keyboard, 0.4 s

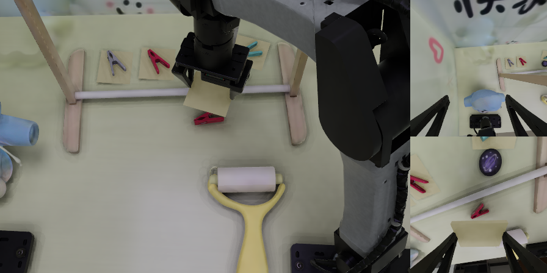R 3 608 380, -2 100 -4, 95 1 -33, 75. L -420 381 394, 2 87 49, 100 1 -5, 93. Camera 703, -1 90 43, 100 1 0

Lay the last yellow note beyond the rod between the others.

R> a4 w34 e16 x4
